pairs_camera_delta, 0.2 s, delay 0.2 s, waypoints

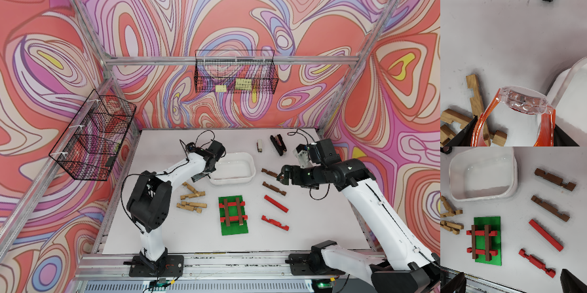R 259 123 721, -35 25 90, 93 19 31, 87. L -98 118 907, -27 26 93, 82 -44 36, 61. Camera 885, 0 -64 -77

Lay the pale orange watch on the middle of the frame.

R: position x=+0 y=+0 z=+0 rotation rx=+0.0 ry=+0.2 rz=+0.1 | L: position x=+36 y=+28 z=-44 rotation rx=+1.7 ry=-3.5 rz=-2.9 grip=-12
